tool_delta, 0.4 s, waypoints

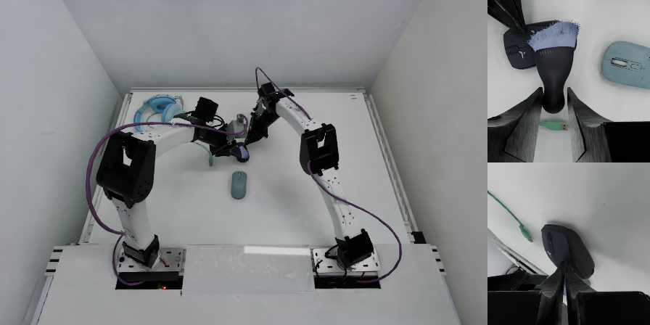R 6 816 548, -61 78 -10, 79 59 -18, 0. L -56 778 486, 65 75 15, 16 6 -99, 25. Camera 856, 0 87 49, 100 0 0

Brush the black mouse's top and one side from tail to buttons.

R499524518490499502500 L488481493496497500475
